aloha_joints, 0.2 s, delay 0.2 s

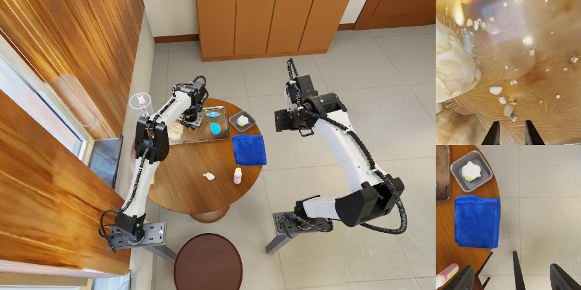R joints 13 72 79 -69 6 12, 284 -262 249, 47 0 -88, 0 -100 0, 69. L joints -27 145 133 -75 -8 -4, 459 101 38, 12 11 -99, -39 -91 -15, 23. Camera -193 2 900, 53 -2 -85, -7 -100 -3
[-0.478, 2.538, 2.327, -1.301, -0.148, -0.063, 0.24, 0.228, 1.261, 1.380, -1.210, 0.104, 0.204, 0.74]

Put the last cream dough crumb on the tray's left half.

[-0.531, 2.336, 2.080, -1.278, -0.114, 0.085, 0.25, 0.228, 1.261, 1.380, -1.210, 0.104, 0.204, 0.74]
